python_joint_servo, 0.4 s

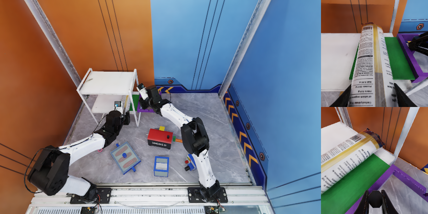R joints 34 126 108 -12 -9 -4, 515 63 198, 64 59 -49, 68 -74 -1, 18. L joints -26 85 46 17 -21 -9, 420 167 187, 94 -5 -35, -5 -100 0, 57. Camera -125 -63 879, 64 0 -76, -1 -100 -1
right.servo_j([0.586, 2.191, 1.878, -0.209, -0.154, -0.067])
right.gripper.move(0.018)
left.servo_j([-0.459, 1.488, 0.796, 0.303, -0.366, -0.155])
left.gripper.move(0.057)

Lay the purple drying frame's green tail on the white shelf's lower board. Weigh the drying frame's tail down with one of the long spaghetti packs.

right.servo_j([0.586, 2.191, 1.878, -0.209, -0.154, -0.069])
right.gripper.move(0.000)
left.servo_j([-0.451, 1.507, 0.796, 0.324, -0.355, -0.143])
left.gripper.move(0.017)
